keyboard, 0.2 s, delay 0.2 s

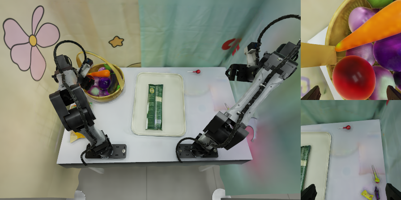R 384 570 454, -8 79 61, 100 9 1, 93. L -338 776 563, 7 83 56, 86 23 -45, 88. Camera 902, 2 87 49, 100 -2 0

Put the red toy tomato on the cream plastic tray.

L> d1 f15 w10 z5
